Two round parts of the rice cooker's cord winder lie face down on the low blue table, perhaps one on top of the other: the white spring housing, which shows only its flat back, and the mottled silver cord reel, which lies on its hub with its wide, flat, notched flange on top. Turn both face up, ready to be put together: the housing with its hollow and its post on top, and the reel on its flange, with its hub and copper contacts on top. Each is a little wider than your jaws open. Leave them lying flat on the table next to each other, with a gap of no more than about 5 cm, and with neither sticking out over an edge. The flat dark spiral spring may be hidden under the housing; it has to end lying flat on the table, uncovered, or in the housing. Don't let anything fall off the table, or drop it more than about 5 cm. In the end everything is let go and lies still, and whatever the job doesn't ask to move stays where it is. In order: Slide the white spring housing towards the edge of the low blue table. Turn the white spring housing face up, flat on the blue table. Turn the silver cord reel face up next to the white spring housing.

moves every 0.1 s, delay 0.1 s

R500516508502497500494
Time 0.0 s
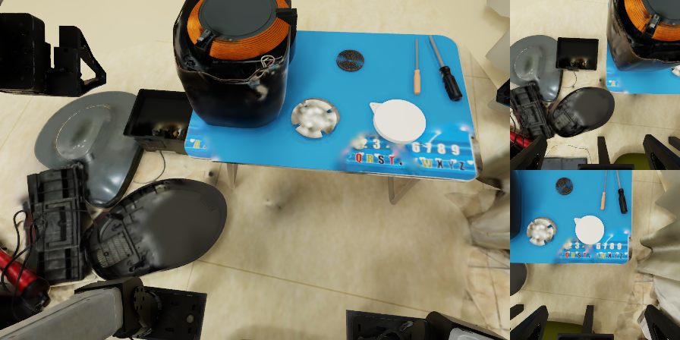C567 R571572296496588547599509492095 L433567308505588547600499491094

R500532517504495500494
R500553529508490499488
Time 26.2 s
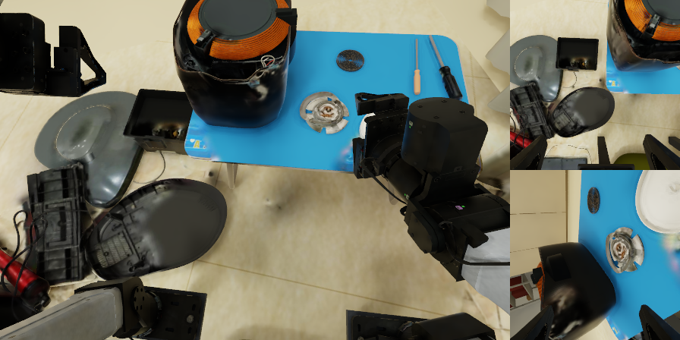C567 R536609319482545587506589455084 L433567308505588547600499491094

R501500496
R500496498
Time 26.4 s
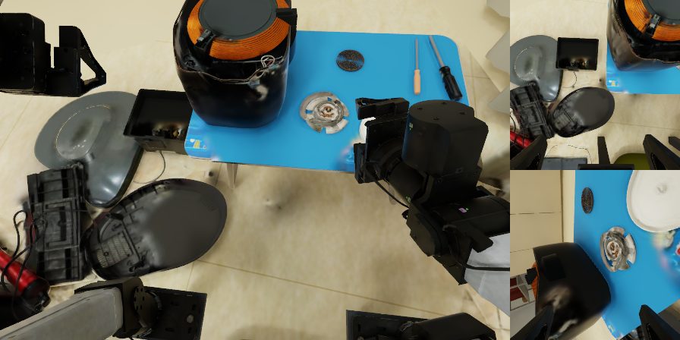C567 R536611318483548586507588452084 L433567308505588547600499491094

R500493500
R500491501
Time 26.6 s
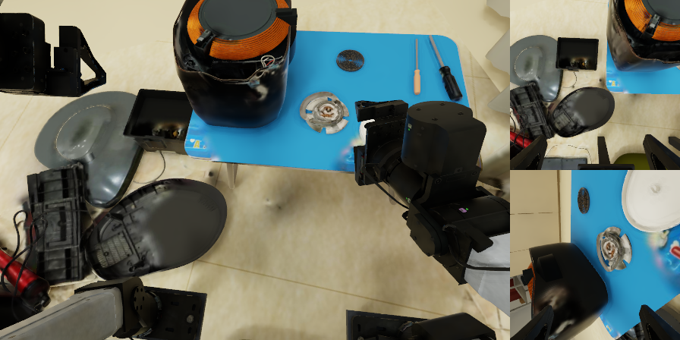C567 R537612318483549585507587451084 L433567308505588547600499491094

R500491501503500500500
R499491502503500500500
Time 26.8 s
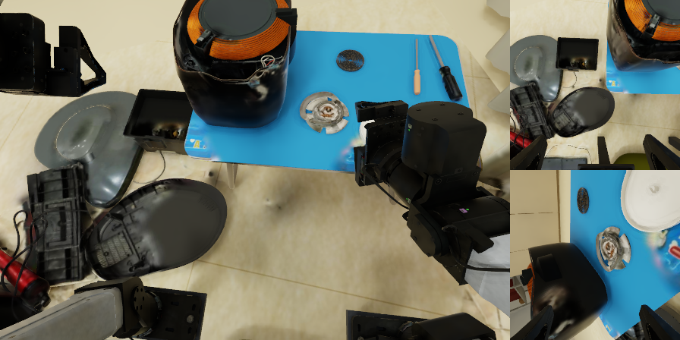C567 R537611317483548586507587452084 L433567308505588547600499491094

R499493502
R500496502
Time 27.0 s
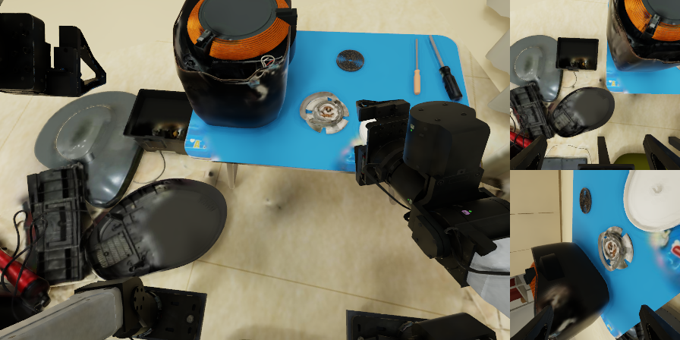C567 R537610317483548586507588453084 L433567308505588547600499491094

R501496502
R501496502
R500496502
R500497502
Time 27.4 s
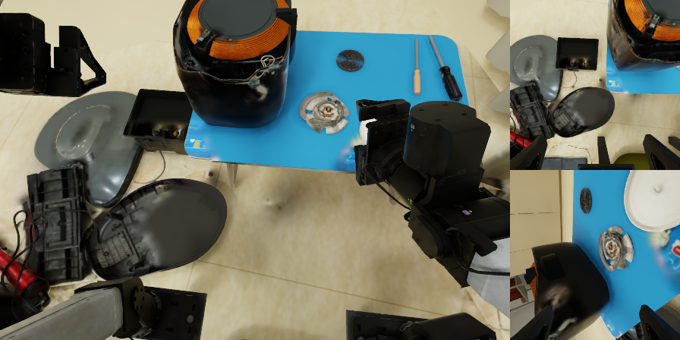C567 R537610318483548586507588453084 L433567308505588547600499491094

R501498502
R500498501
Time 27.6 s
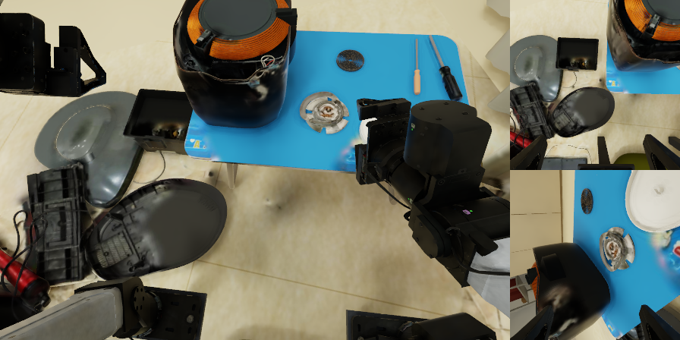C567 R537610318483547586507588453084 L433567308505588547600499491094

R500498501
hold
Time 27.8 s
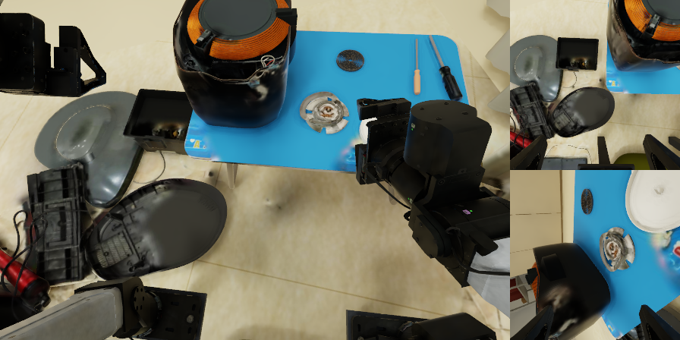C567 R537610318483547586507588453084 L433567308505588547600499491094

hold
hold
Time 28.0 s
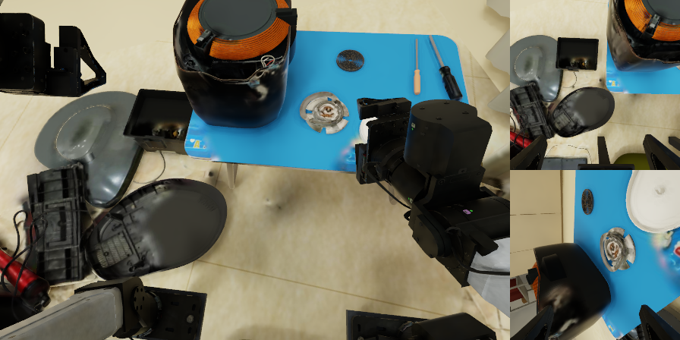C567 R537610318483547587507588453084 L433567308505588547600499491094

hold
hold
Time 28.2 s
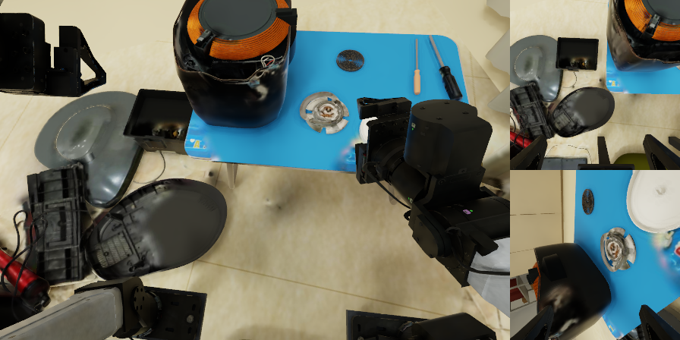C567 R537609318483547587507588454084 L433567308505588547600499491094

hold
hold
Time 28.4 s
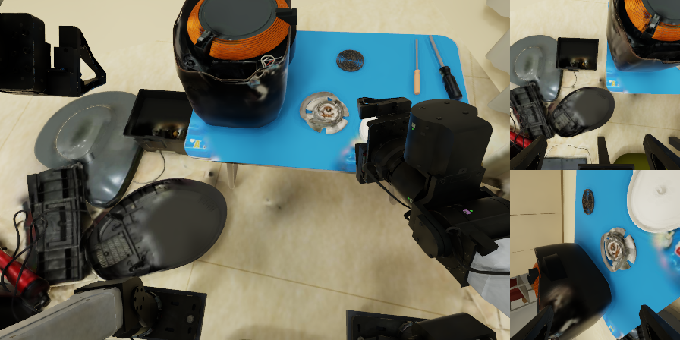C567 R537609318483547587507588454084 L433567308505588547600499491094

hold
hold
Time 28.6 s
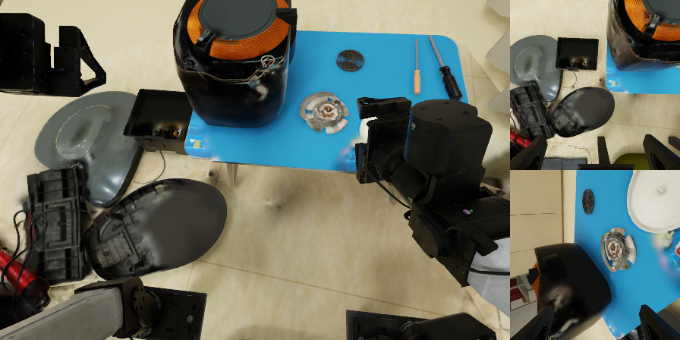C567 R537609318483547587507588454084 L433567308505588547600499491094

hold
